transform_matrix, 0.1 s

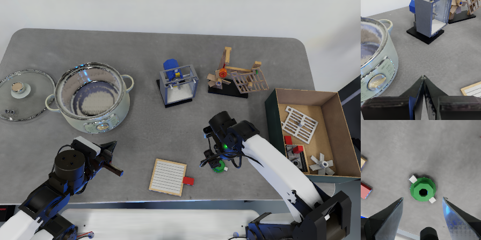R 235 -187 82, 2 0 -100, 42 -91 1, 50. L 253 155 165, 76 -43 -49, -49 -87 0, 0. Camera 15 -4 852, 42 -6 -90, -1 -100 6
right matrix: 0.908 0.419 0.025 0.235 0.419 -0.908 -0.004 -0.187 0.021 0.014 -1.000 0.082; gripper: 0.050
left matrix: 0.422 -0.495 0.759 0.253 -0.242 -0.869 -0.432 0.155 0.874 -0.001 -0.487 0.165; gripper: 0.000

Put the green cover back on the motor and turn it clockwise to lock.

right matrix: 0.904 0.427 -0.001 0.230 0.427 -0.904 -0.005 -0.188 -0.003 0.004 -1.000 0.066
left matrix: 0.394 -0.488 0.779 0.252 -0.222 -0.873 -0.434 0.156 0.892 -0.002 -0.453 0.175
